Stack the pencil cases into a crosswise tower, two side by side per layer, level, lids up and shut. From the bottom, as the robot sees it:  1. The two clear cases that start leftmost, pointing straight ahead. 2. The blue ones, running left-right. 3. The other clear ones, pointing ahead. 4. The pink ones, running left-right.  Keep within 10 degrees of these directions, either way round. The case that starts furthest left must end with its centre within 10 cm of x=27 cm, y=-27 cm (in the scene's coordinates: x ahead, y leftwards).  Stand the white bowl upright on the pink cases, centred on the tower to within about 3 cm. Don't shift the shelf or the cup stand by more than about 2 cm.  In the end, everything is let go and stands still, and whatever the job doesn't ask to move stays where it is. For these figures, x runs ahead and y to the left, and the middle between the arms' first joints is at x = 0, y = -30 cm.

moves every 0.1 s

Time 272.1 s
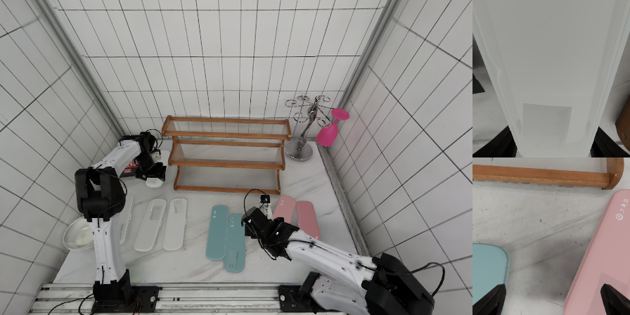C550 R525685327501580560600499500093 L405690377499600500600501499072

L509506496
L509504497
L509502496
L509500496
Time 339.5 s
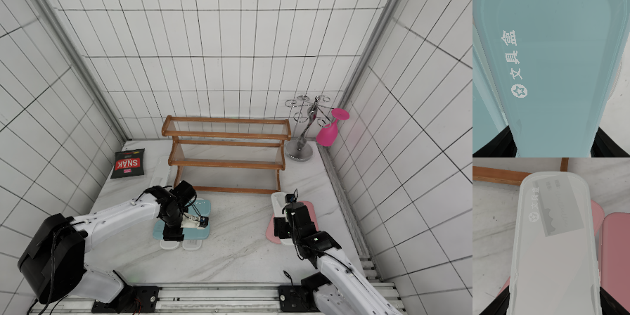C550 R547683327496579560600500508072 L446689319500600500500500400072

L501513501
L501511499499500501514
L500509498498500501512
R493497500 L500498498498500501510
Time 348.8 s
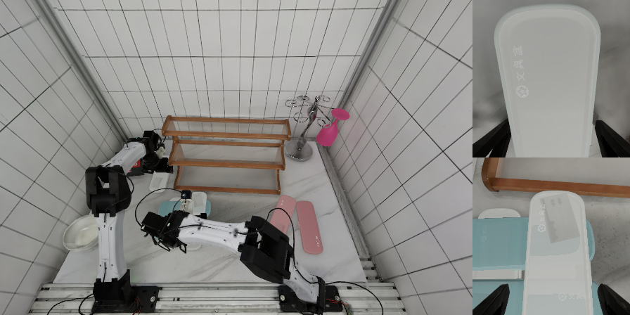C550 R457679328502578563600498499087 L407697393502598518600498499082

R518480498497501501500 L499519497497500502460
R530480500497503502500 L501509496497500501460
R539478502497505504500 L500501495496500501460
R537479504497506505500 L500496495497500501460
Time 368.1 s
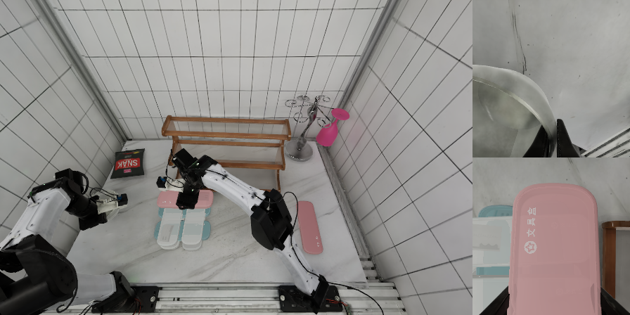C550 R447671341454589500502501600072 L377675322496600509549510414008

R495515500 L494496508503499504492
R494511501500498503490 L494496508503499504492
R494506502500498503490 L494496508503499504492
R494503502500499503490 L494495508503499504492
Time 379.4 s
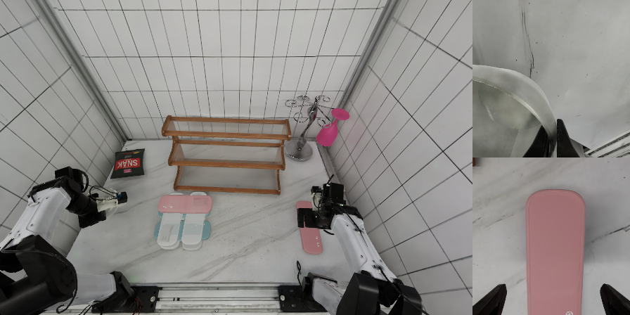C550 R573685328502594533600500495092 L376674324492599512550514414008

R502515499
R502522499
R502524501
R502521505
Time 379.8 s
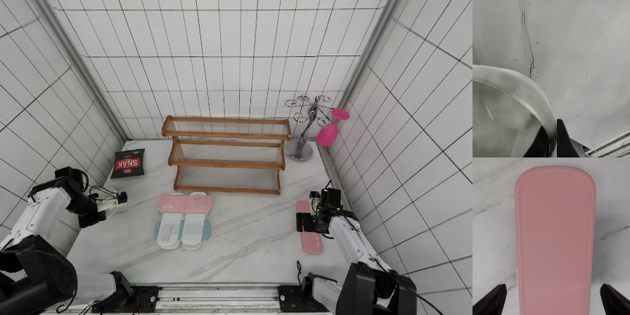C550 R573693326501595530600500494092 L376674324492599512550514414008

R502518507503499500500
R502512508504499500500
R502510507504499499500
R500507506503499500500
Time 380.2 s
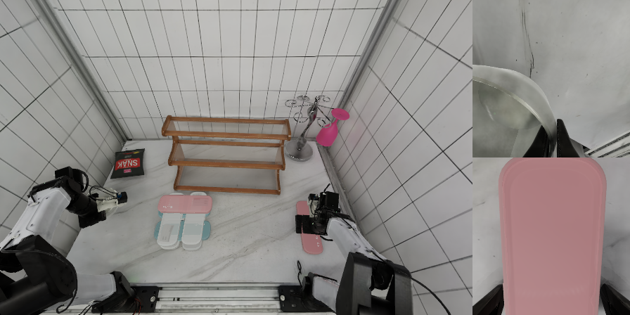C550 R574697327502595532600500495092 L376674324492599512550514414008

R499508504
R499508500
R498508496
R497508493497500501460
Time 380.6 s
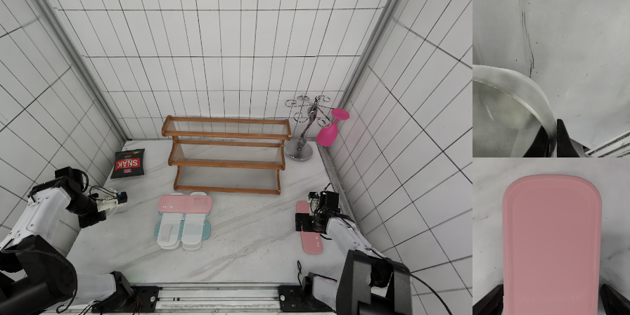C550 R574697330502593536600500495083 L376674324492599512550514414008

R497508492496500501460
R497508491496500501460
R497508490495500501460
R497508490495500501460
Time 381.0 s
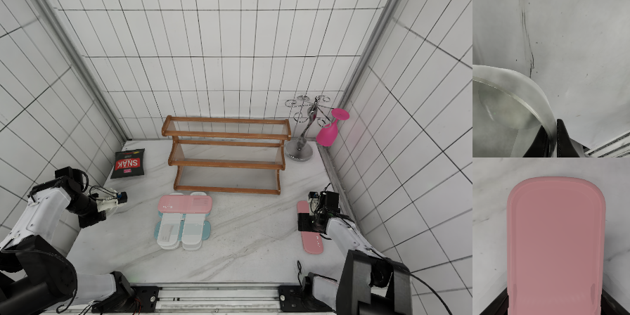C550 R574697330502593537600500495072 L376674324492599512550514414008

R497508490495500501460
R497497490495500501490
R497486490495500501490
R498466492496500501490
R498448494
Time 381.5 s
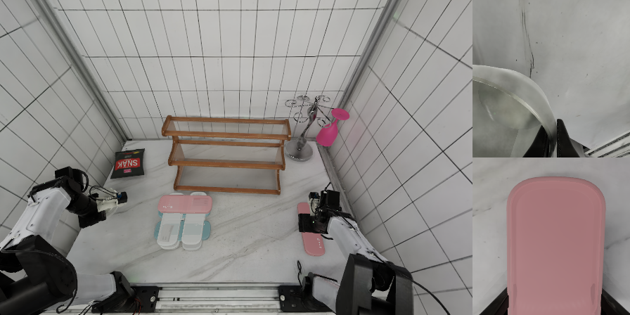C550 R574693328502595532600500495072 L376674324492599512550514414008

R492451499500497500490
R485465497500495500490
R471481491498490501490
R460484492498487501490
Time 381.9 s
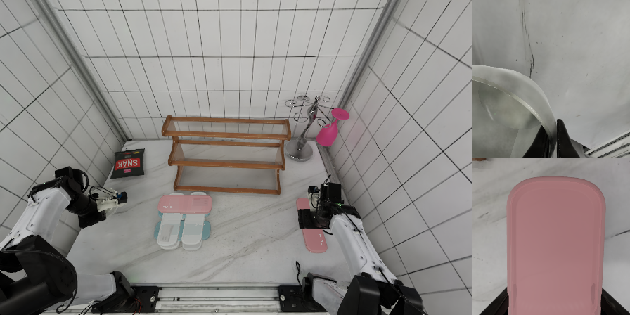C550 R569684327500595531600500502072 L376674324492599512550514414008

R464481497501488501490
R465477500502489500490
R463476502503489501490
R458476502503487501490
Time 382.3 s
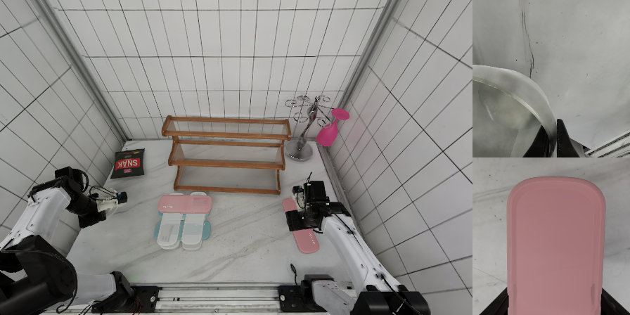C550 R557681326495595529598500519072 L376674324492599512550514414008

R457477501503487501490
R457477501503487501490
R457477501503487501490
R457478501502487501490
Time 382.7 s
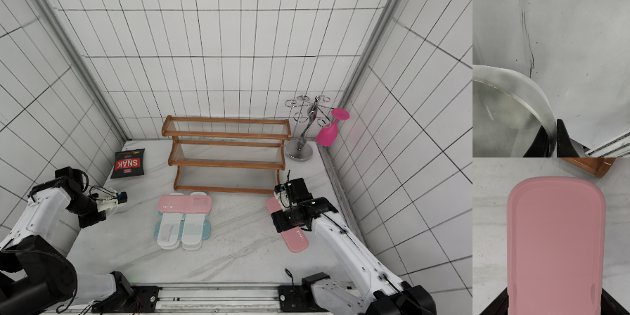C550 R542677325489595529593500537072 L376674324492599512550514414008

R457480501502487501490
R457480500502488502490
R456480500502487502490
R455480501502487502490
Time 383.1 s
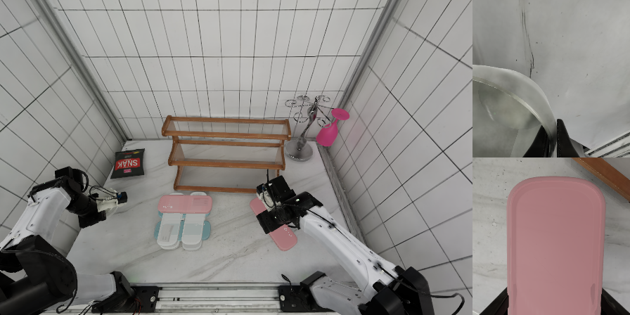C550 R528674324484595526585500553072 L376674324492599512550514414008

R455480501502487502490
R455480500502487502490
R455480500502486502490
R455480500502486502490
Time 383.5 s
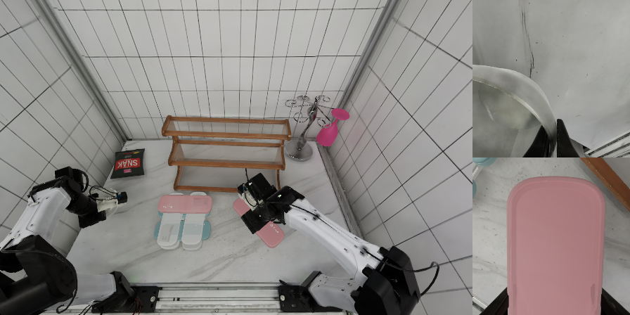C550 R514670324480595523575500566072 L376674324492599512550514414008

R454481499502485502490
R453482498501484502490
R454483497501484502490
R453486497501483502490
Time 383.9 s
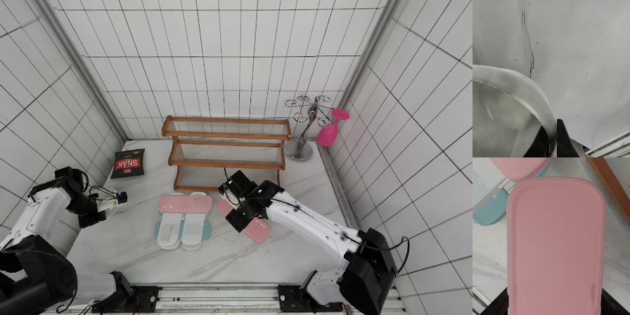C550 R500668324477595520564499577072 L376674324492599512550514414008

R452489495501482502490
R452490495500482503490
R451491494500482503490
R451491494500481504490
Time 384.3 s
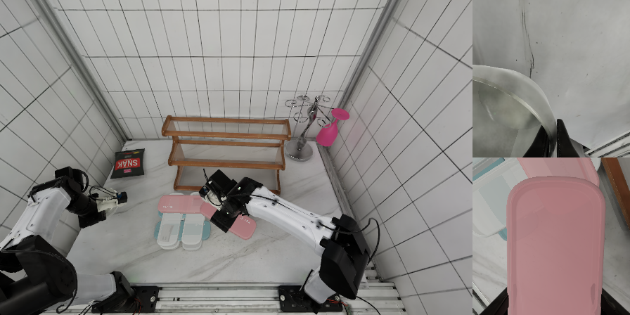C550 R486668324475595516550498587072 L376674324492599512550514414008

R451491493500481503490
R451491493500481503490
R450491492499481503490
R452492491499481503490
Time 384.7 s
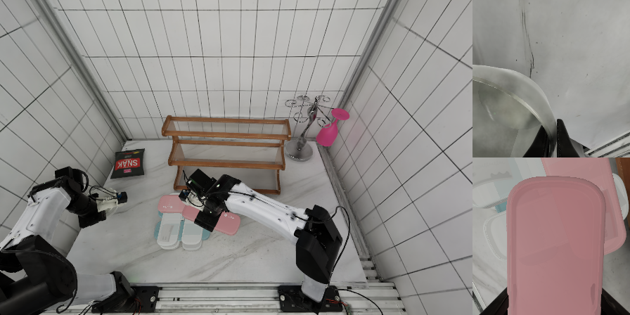C550 R472668324472595512534498594072 L376674324492599512550514414008

R452493490499481503490
R453494489498480502490
R454494489498481502490
R458497489498482502490
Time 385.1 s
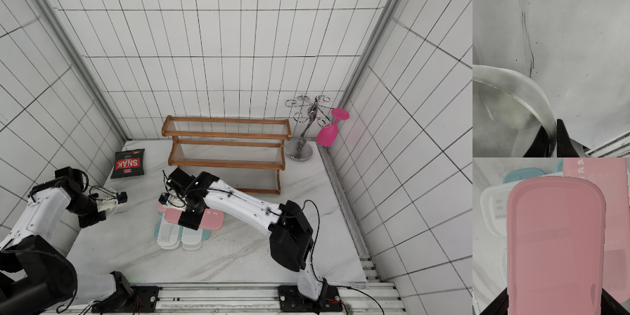C550 R457669324469595507517498599072 L376674324492599512550514414008

R467500488498484501490
R473501488497487501490
R478500488497489501490
R482498489498491502490
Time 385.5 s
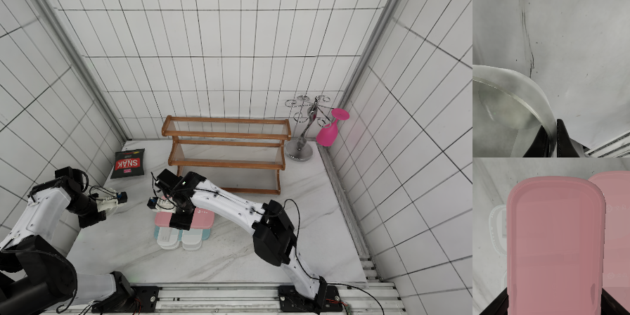C550 R449671323470595503506499600072 L376674324492599512550514414008

R488499489498493502490
R492500490498495502490
R493502491498497503490
R493505492498497502490
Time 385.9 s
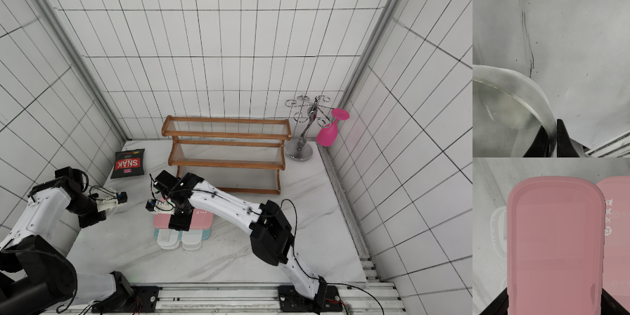C550 R448673322470596502503499600072 L376674324492599512550514414008

R493506492498497503490
R492503493498498504490
R492501493498498504490
R491496493499498504490
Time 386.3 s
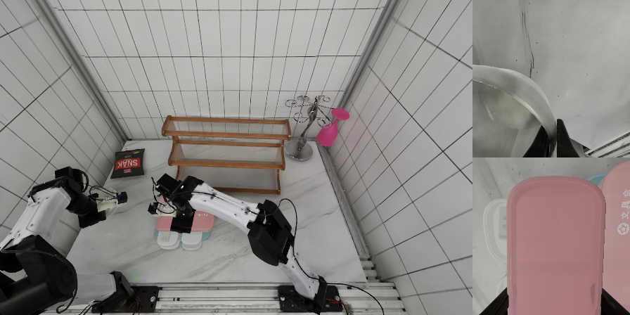C550 R449677322471596501502500600072 L376674324492599512550514414008

R490492494499498504490
R491492494499498504490
R492492493499498504490
R492492493499498504490
R492492493499498504490
R492493493499498504490
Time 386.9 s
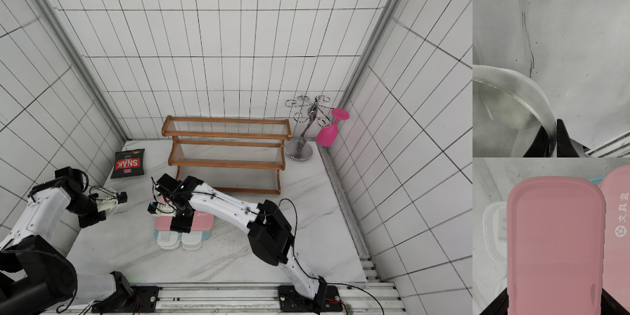C550 R448676322471596501502499600072 L376674324492599512550514414008

R492492493499498504490
R493493493499498503490
R495493494499498503490
R495493495499499503490
R495493495499499503490
R495493495499499502490
R496493495
R496493495
R496493495
R495493495499499502490
R496493495
